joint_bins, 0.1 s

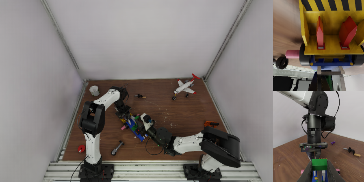R joints 64 93 30 63 21 2, 243 57 186, 73 68 -2, 68 -73 -3, 27. L joints -20 118 91 -79 25 -57, 291 130 74, -37 -32 -87, 66 -75 0, 6. Camera -110 37 879, 64 3 -77, 1 -100 -4

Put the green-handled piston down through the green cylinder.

128 128 128 129 128 128 45 128 128 128 128 128 128 0
